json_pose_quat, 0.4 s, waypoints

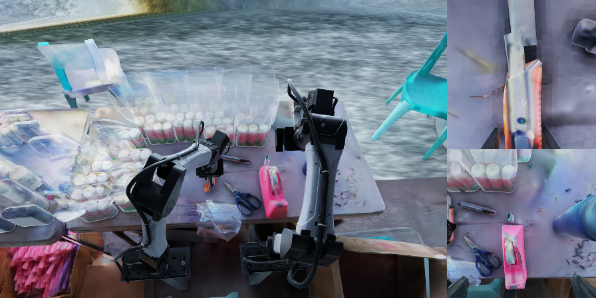R 270 -249 305, 47 -1 -88, -2 -100 0, 92. L 327 13 14, 18 1 -98, -1 -100 -2, 36. Camera -150 -14 953, 53 -3 -85, -6 -100 0
{"right": {"position": [0.270, -0.249, 0.305], "rotation": [0.004, 0.970, -0.011, 0.243], "gripper": 0.092}, "left": {"position": [0.327, 0.013, 0.014], "rotation": [0.008, -0.996, 0.004, -0.090], "gripper": 0.036}}

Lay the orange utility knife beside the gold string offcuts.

{"left": {"position": [0.329, 0.012, 0.017], "rotation": [0.006, -0.996, 0.004, -0.092], "gripper": 0.050}}
